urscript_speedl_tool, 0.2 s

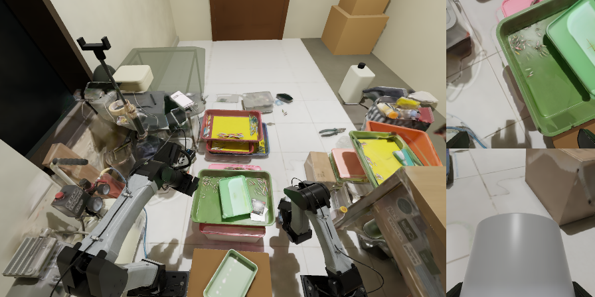R 334 943 434, 40 42 81, 90 0 -44, 81. L -163 637 379, 19 90 38, 89 0 -45, 91. Camera 1041, -2 76 65, 100 3 0

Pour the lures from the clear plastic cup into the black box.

speedl(in_tool([0.000, 0.000, 0.000, 0.00, 0.00, 0.00]), a=5) # right
rq_move(42) # right
speedl(in_tool([0.000, 0.000, 0.000, 0.00, 0.00, 0.00]), a=5) # left
rq_move(1) # left
